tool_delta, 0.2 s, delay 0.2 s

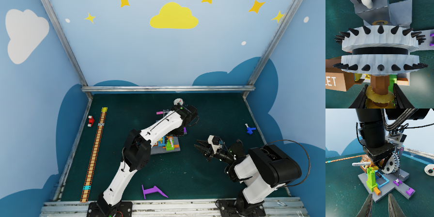R 192 767 388, -88 4 48, 48 0 88, 26. L 48 789 461, -25 94 24, 97 24 7, 37. Camera 906, 1 78 63, 100 -2 0

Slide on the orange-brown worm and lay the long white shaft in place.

R500500500500500500501 L507501507503501499489
